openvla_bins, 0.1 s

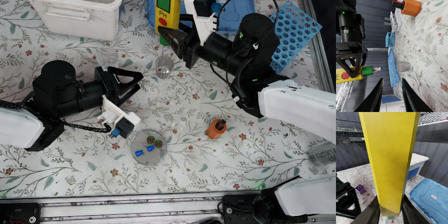R 1 -182 590, -84 -51 21, 55 -75 36, 35. L -74 -68 648, 84 -30 46, -26 51 82, 37. Camera 694, 11 -34 -93

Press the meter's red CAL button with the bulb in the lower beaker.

127 129 130 128 128 128 0 128 128 128 128 128 128 97
